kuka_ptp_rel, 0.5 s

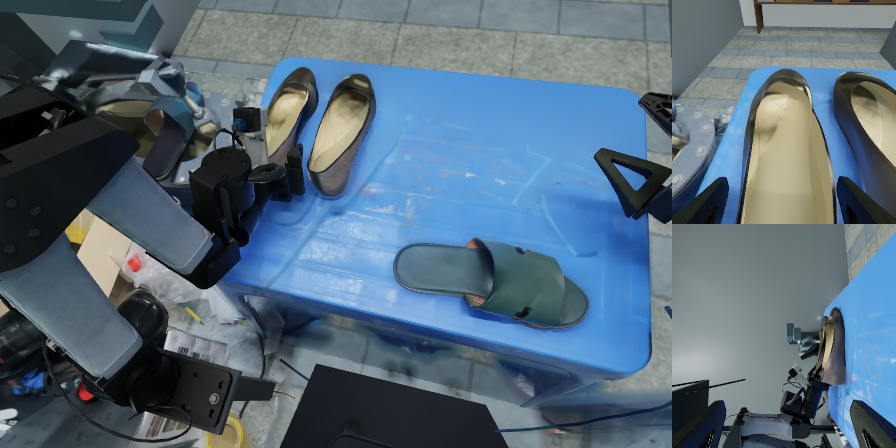R joints -4 100 31 68 -61 90, 374 -188 317, 54 84 -1, -2 0 -100, 91. L joints -17 110 18 69 -19 -8, 375 257 176, 92 7 -37, 7 -100 0, 80. Camera 59 -2 708, 35 22 -91, 25 -96 -13

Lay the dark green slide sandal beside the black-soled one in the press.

R: GRIP(92.1)
L: PTP_REL {A1 -0.07, A2 -9.01, A3 -1.29, A4 -7.85, A5 -0.07, A6 -0.04}
L: GRIP(81.0)
